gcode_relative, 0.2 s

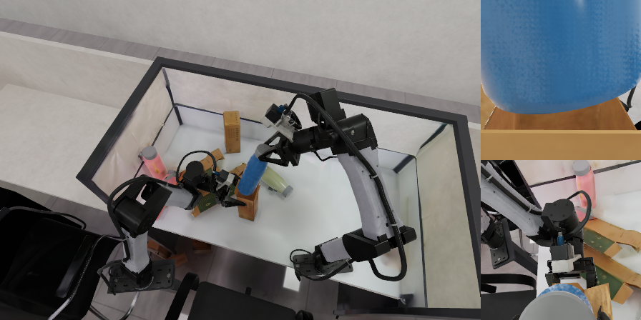R 239 -110 404, 16 81 -56, 90 -35 -26, 43. L 217 -58 165, -39 -92 1, -92 39 2, 61. Camera -118 -24 982, 50 -3 -86, -7 -100 -1

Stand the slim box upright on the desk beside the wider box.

T1 G91 G1 X0.1 Y0.5 Z-3.6 A0.0 B0.0 C0.0 S33.0
T2 G91 G1 X0.0 Y0.0 Z0.0 A0.0 B0.0 C0.0 S50.3
